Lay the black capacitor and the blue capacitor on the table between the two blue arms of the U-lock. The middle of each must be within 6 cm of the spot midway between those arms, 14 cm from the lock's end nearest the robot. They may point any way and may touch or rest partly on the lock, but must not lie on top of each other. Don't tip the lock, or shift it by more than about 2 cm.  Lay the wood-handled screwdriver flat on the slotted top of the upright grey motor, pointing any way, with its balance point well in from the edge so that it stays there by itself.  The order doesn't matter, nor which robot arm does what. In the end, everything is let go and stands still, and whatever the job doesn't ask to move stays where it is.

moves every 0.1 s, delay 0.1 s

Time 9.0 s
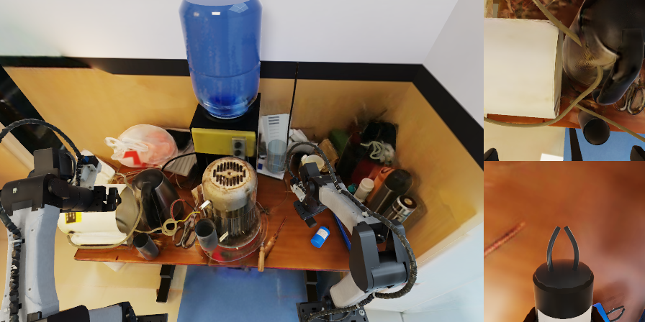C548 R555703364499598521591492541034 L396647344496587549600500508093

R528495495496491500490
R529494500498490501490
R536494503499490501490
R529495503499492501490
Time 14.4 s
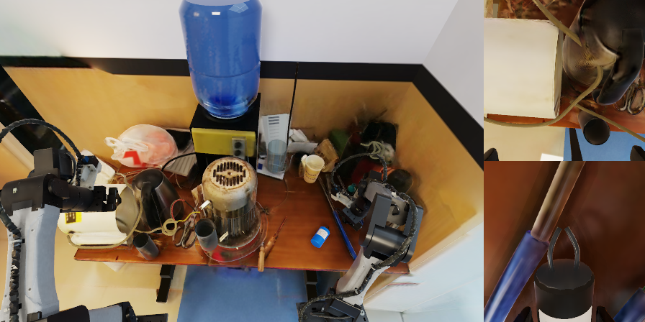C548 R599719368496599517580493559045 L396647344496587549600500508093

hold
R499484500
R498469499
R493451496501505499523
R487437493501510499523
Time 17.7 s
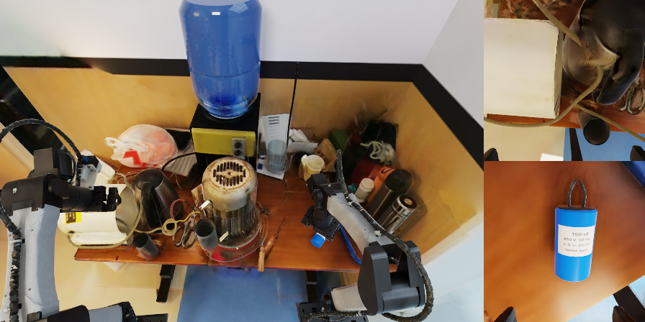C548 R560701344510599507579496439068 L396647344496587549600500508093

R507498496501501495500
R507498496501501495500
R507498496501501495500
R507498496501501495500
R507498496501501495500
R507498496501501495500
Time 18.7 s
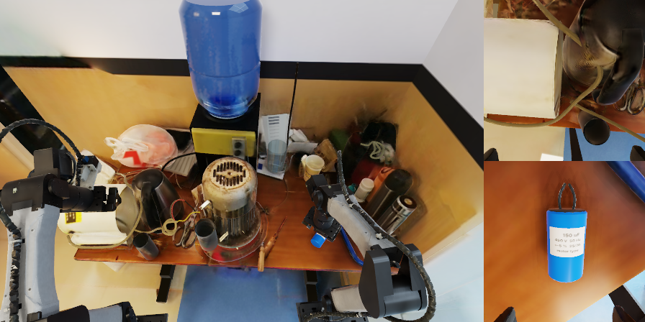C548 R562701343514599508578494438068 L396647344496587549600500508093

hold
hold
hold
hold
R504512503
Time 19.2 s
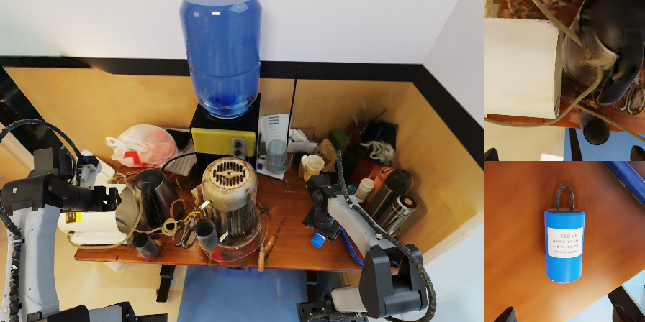C548 R562701343515599508578493438068 L396647344496587549600500508093

R507524506500501500500
R509532509
R510532514
R508528517
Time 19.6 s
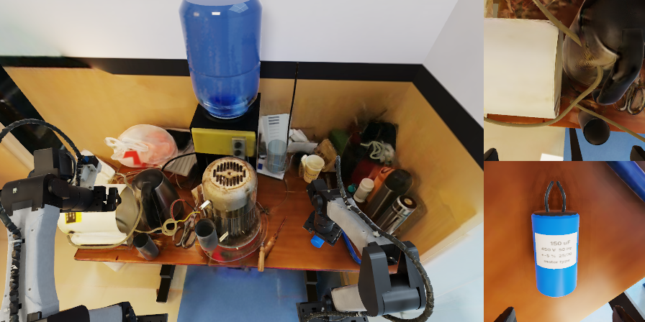C548 R564707342516599505577491436068 L396647344496587549600500508093

R506521517503499500500
R504518515503499500500
R504516513
R505515510
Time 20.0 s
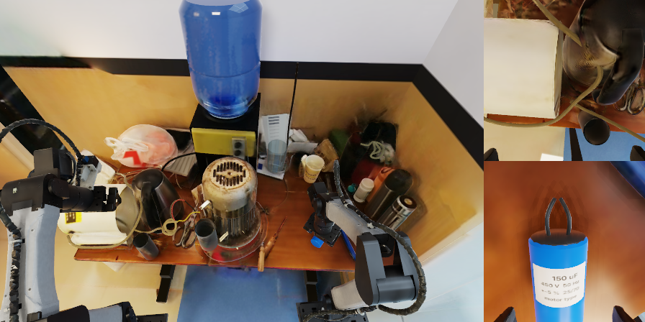C548 R565713344516599506577492436068 L396647344496587549600500508093

R505514509
R505513508501500500500
R504513508
R505513507
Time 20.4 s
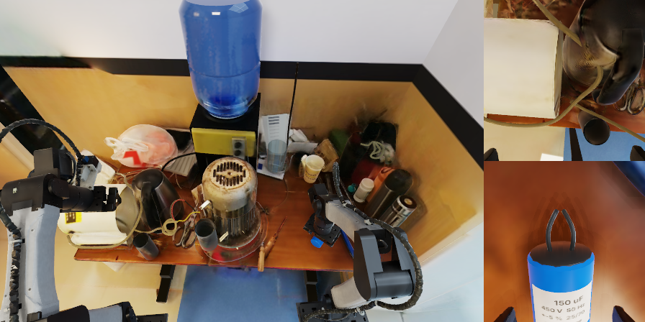C548 R566716345516599507576493436068 L396647344496587549600500508093

R504510507
R503508506
R502506505
R502505504
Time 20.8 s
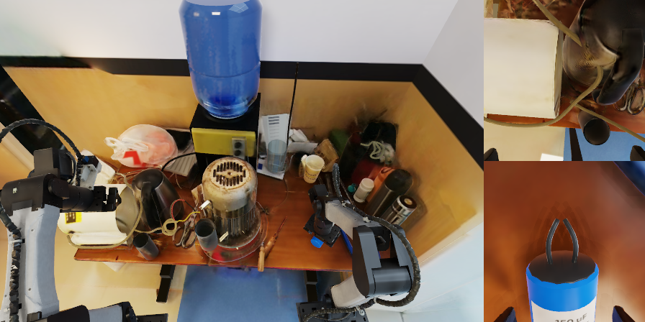C548 R567718346516598508576493435068 L396647344496587549600500508093

R502505503
R502505503
R502505503
R502505503
R502505503
R502505503
R502504502
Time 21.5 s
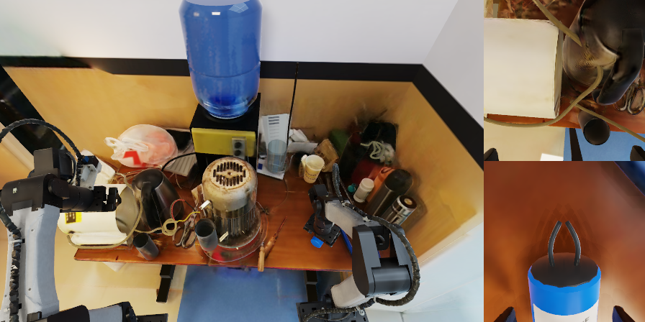C548 R567719346516598508576493436068 L396647344496587549600500508093

R502502502
hold
hold
hold
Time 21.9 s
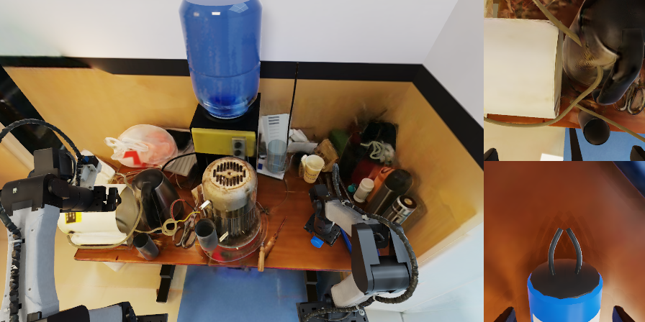C548 R567719347516598508576493436068 L396647344496587549600500508093

hold
R500501500500500501460
R500500500500500501460
R499500500500500501460
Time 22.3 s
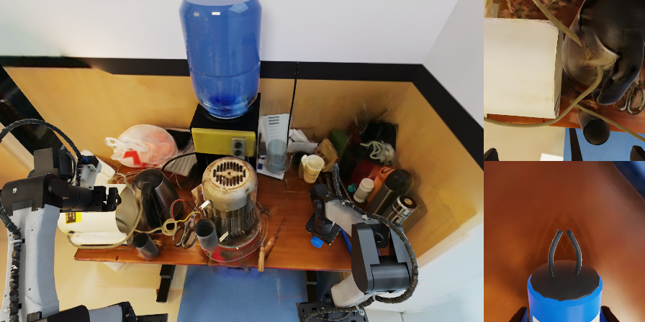C548 R567719347516598508576493436045 L396647344496587549600500508093

R499500500500500501461
R499500500500500501461
R499500500500500500461
R499486500
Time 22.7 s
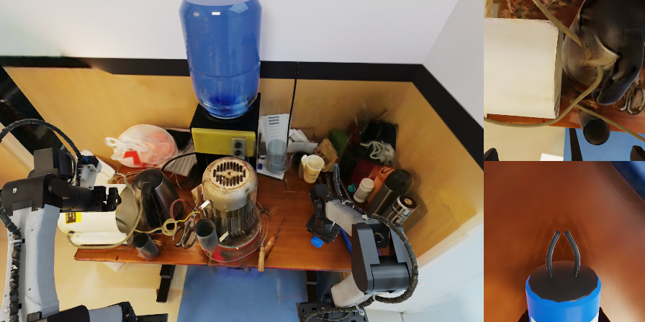C548 R568719347516598508576493436040 L396647344496587549600500508093

R499472500
R503457499500495500490
R508446502501489500490
R514457499501482499490
R518474495499477499490
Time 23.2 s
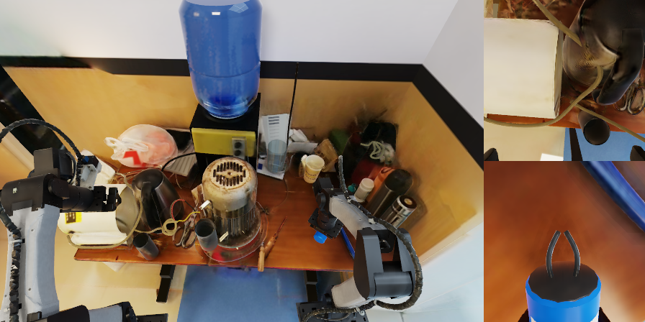C548 R569710348516598509579493440040 L396647344496587549600500508093

R519488491497473498490
R519492493497471498490
R517493496499469498490
R517493497500469498490
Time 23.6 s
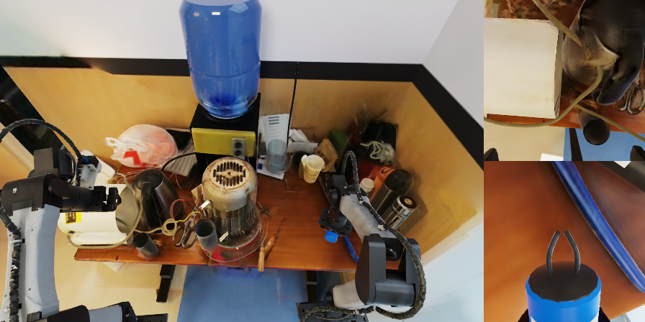C548 R577707347516598509590489459040 L396647344496587549600500508093

R517493499501468499490
R517493501502468499490
R516493504503468499490
R515493505504467500490
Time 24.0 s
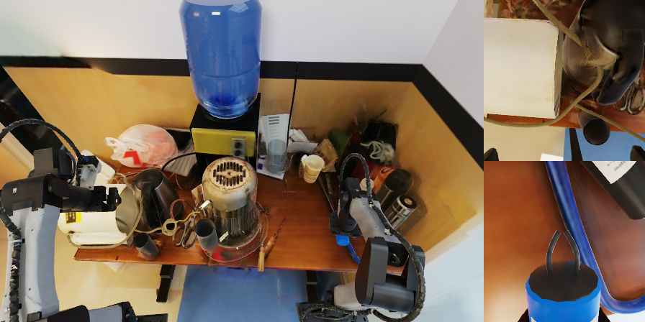C548 R584707345515598509598486485040 L396647344496587549600500508093

R514492505504467500490
R515492506505467500490
R514492506505467500490
R514493507506467500490
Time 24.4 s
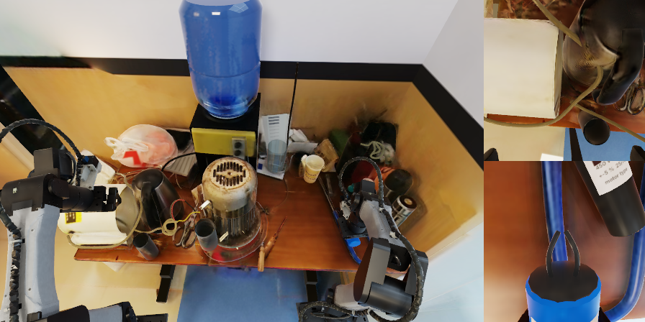C548 R592706344514598511598485512040 L396647344496587549600500508093

R513492507506467500490
R513492508506467500490
R513492508507466500490
R514492509507466500490
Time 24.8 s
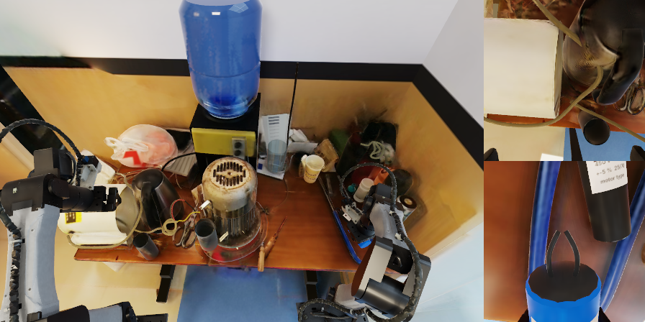C548 R598706343511598515591484538040 L396647344496587549600500508093

R512503511507470500490
R508512512507474500490
R503511514507481501490
R498513512506487502490
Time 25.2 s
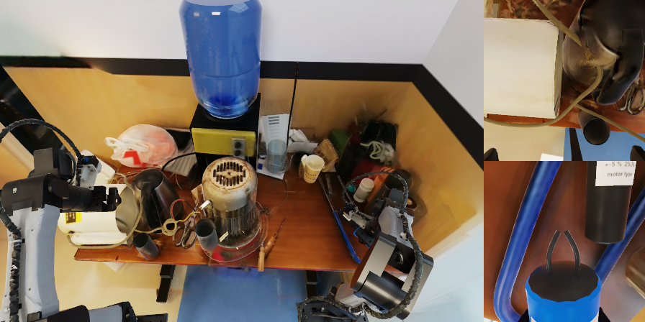C548 R603709343507598518579483559040 L396647344496587549600500508093

R497511513507492502490
R496513512506495502490
R496510510506497502490
R497507511506498502490
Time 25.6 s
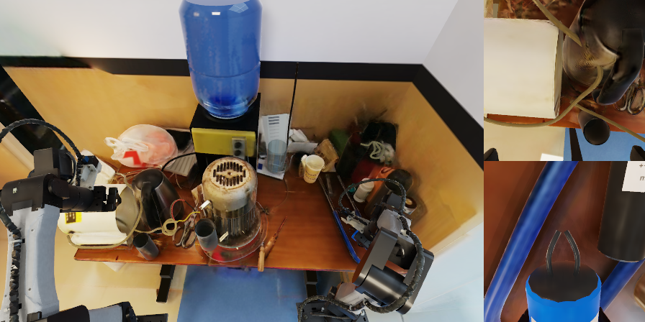C548 R603715343506598519574483565040 L396647344496587549600500508093

R497504511506498502490
R497505511506498502490
R496506510505498503490
R495507509505498503490
